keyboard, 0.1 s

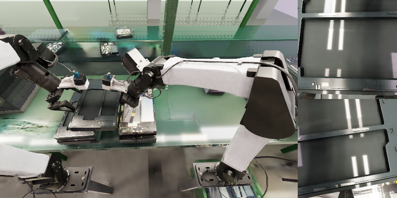R -113 404 322, -62 78 7, 9 -2 100, 0. L -287 386 313, 42 91 4, 5 1 -100, 94. Camera 557, 0 77 64, 100 -1 0

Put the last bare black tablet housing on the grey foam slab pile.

R> a4 f5 s2 l1 L> a7 f1
